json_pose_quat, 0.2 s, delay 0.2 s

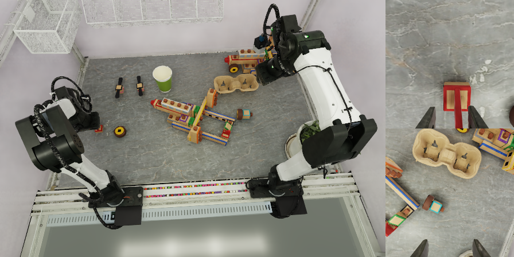R 335 -264 265, 41 4 -91, 36 -93 11, 45. L 304 428 42, 26 3 -97, 8 -100 0, 32. Camera -163 7 844, 47 -1 -88, -6 -100 -2
{"right": {"position": [0.335, -0.264, 0.265], "rotation": [0.018, 0.959, 0.189, 0.208], "gripper": 0.045}, "left": {"position": [0.304, 0.428, 0.042], "rotation": [0.008, -0.991, -0.041, -0.130], "gripper": 0.032}}

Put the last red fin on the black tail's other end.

{"left": {"position": [0.307, 0.424, 0.034], "rotation": [0.001, -0.992, -0.037, -0.123]}}
